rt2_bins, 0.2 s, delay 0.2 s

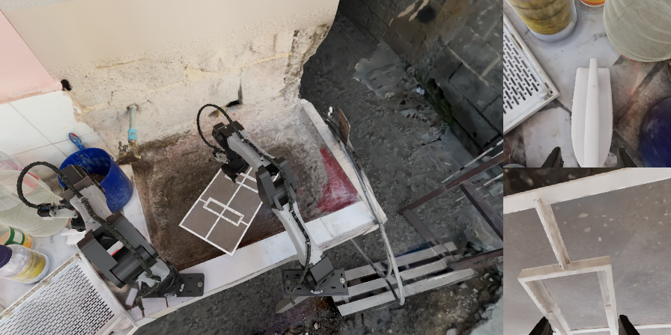R 392 17 39, -9 -9 -99, 75 -66 -1, 51. L 175 511 138, -11 56 -82, 98 18 -1, 43. Camera -137 -9 965, 52 -2 -85, -3 -100 1

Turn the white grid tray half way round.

0 132 123 128 127 128 99 131 128 128 128 128 128 128 134
